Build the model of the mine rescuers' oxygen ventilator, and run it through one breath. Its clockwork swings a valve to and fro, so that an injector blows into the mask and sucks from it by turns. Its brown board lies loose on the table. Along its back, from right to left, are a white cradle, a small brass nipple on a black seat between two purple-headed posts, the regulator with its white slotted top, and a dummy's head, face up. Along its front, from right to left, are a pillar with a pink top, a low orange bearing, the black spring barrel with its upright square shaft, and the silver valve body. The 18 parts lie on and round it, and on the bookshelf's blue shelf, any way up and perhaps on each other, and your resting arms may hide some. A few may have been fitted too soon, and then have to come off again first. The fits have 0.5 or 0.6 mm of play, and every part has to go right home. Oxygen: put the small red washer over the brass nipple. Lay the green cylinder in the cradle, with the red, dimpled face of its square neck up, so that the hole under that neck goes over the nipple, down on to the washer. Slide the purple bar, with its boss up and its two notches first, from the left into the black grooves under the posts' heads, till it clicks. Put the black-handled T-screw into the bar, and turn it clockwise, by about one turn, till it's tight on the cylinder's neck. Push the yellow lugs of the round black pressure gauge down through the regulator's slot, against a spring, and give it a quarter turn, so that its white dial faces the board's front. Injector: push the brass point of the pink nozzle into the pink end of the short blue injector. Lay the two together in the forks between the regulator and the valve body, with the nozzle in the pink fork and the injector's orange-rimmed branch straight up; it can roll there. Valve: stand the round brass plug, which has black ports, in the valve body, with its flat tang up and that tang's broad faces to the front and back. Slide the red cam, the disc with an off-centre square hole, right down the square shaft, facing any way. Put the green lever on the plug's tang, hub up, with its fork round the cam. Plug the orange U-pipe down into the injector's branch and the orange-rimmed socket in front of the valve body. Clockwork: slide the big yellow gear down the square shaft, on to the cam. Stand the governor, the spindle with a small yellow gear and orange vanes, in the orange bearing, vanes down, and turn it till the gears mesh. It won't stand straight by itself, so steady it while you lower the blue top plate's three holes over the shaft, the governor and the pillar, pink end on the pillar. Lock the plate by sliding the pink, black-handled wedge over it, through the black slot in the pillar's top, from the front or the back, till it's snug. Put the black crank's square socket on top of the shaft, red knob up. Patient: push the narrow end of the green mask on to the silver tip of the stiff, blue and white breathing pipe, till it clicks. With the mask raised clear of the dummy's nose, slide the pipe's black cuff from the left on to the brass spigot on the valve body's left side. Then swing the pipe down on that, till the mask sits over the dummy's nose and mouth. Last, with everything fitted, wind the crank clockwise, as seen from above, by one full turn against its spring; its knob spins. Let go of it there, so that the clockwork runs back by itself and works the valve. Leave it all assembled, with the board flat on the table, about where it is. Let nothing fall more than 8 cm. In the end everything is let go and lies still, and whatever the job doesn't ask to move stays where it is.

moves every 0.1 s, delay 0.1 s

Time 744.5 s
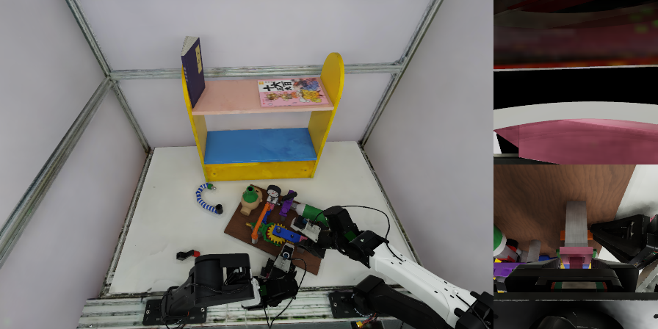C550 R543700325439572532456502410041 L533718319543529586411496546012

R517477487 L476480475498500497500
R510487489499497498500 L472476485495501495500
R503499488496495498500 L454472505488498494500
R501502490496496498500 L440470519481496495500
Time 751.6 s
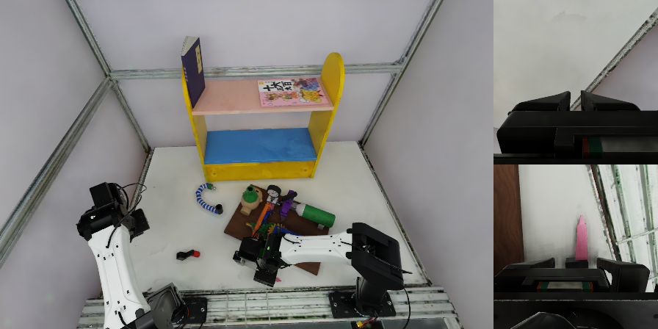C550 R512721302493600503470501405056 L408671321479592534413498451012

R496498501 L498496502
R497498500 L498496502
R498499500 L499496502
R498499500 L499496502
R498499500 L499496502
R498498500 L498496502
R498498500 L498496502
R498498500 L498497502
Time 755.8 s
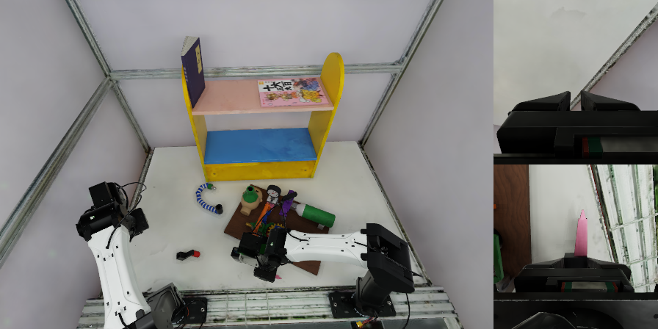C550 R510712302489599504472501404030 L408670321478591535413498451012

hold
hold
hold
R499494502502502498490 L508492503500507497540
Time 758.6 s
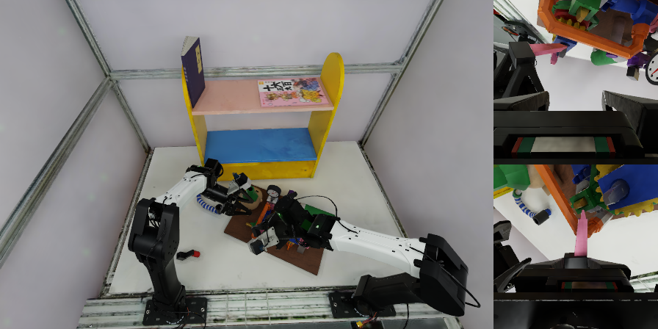C550 R504689328428566522539565434030 L501682346589540479513523596054

R497487509519475515490 L502499493492499496500
R500488511519475515490 L502498491492500496500
R501489512518474516490 L501498490492500496500
R506495516514475516490 L501498490491500496500
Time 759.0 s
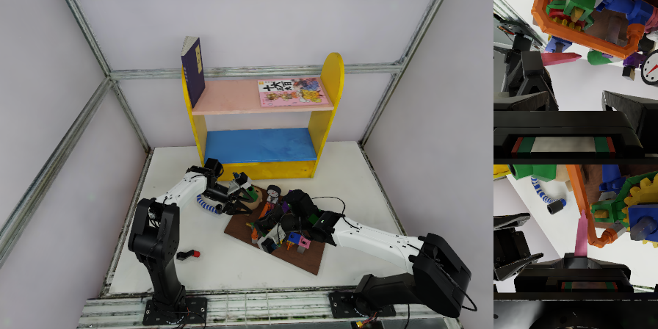C550 R506686333418554517542578454030 L501682347589540479512523597054

R511501519510475516490 L501498490491500496500
R509501517507479514490 L502498490491500496500
R505496512506482513490 L502498490491500496500
R497489504506486511490 L501498490492500496500
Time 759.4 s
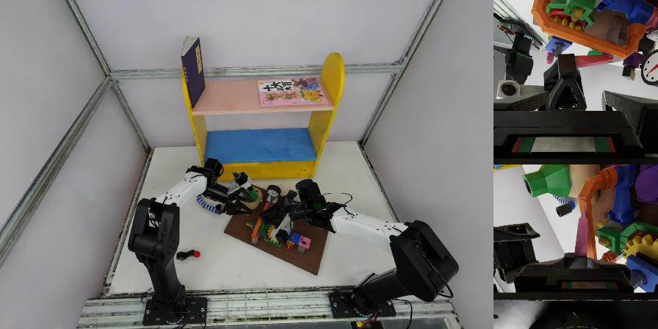C550 R511691341411546507541584463030 L501682347589540479512523597054

R494485500505490509490 L501498490492500496500
R495488499503493507490 L501498490492500496500
R496492499502495505490 L501498489492500496500
R497494500501497505490 L501498489492500496500
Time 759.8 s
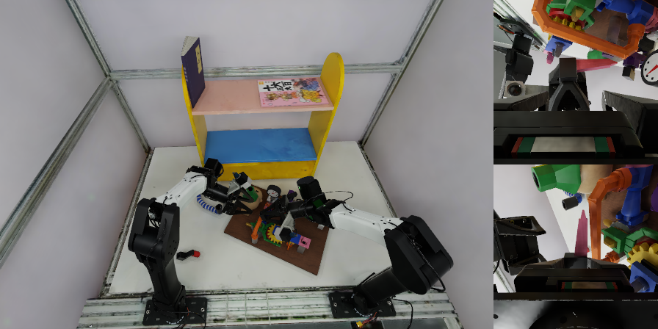C550 R511688341409542502539587469030 L501682347589540480512523597054

R497495501501497504490 L501498489492500496500
R498495501501498504490 L501497489492501496500
R498496501500498503490 L501497489492501496500
R498497501500498503490 L501497490492501496500
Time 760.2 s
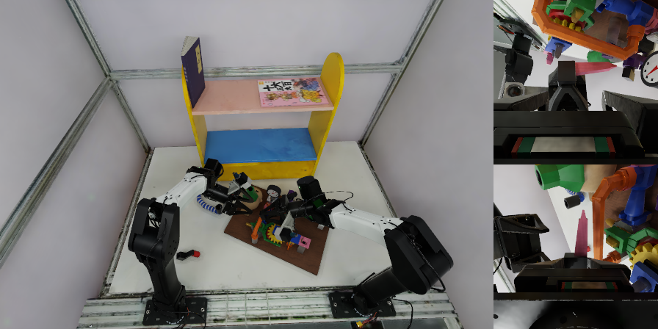C550 R510688341409541502538587470030 L501682347589540479512524596054

R498497501500498503490 L501497490492500496500
R498497501500498503490 L501497490492500496500
R498497501500498503490 L501497490492501496500
R498497501500498503490 L501497490492501496500
R498497501500498503490 L501497490492501496500
R499497501500498503490 L502497491493500496500
R499497501 L502497491493500496500
R500497501 L501497491493501496500
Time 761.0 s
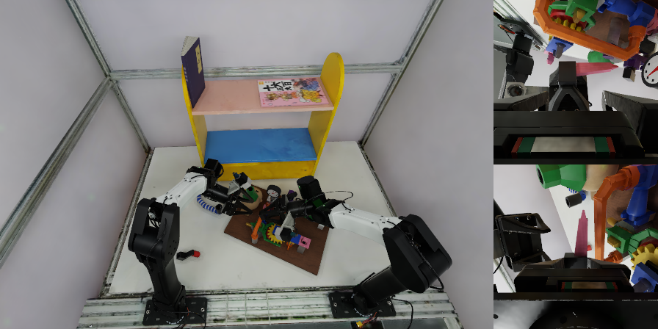C550 R510687341408539501537588471030 L501682347589540479511524596054

R499498500 L501497490493501496500
L501497490492501496500
L501497490493501496500
L501497490493501496500
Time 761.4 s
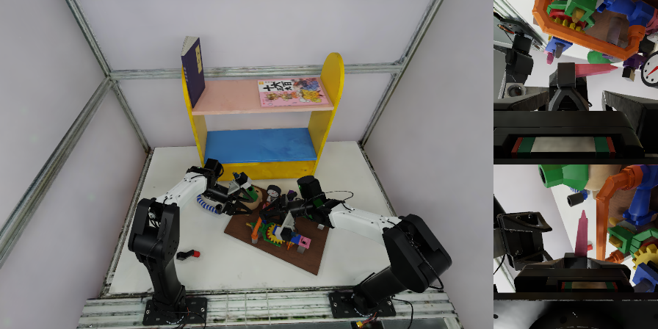C550 R510687341408538500537588471030 L501682347589540479511524596054

L501497490493501496500
L501497491493501496500
L501497491493501496500
L501497490493501496500
L502497491493501496500
L502497491493501496500
L501497491493500496500
L501497491493500496500
L501497491493501496500
L504498488492501496500
L506498487491501495500
L508499485490501494500
L508500483489501494500
L508500483489501494500
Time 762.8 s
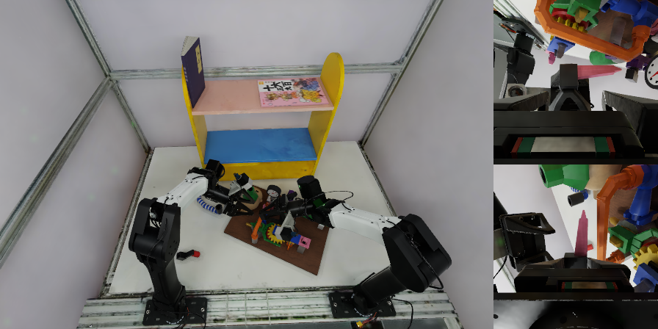C550 R510687341408538500536589471029 L502683345590538478513526596054

L508498484489501494500
L508496485490501493500
L507496485490501493500
L507496486491500494500
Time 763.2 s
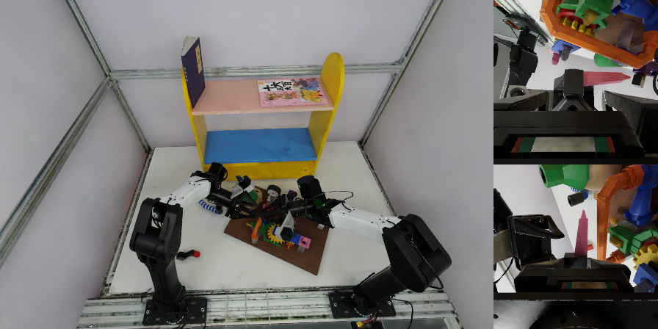C550 R510687341408538500536589471029 L505685343590536476514530594054

L508496487492500495500
L509495488493500495500
L510495489494501495500
L509497489494501496500
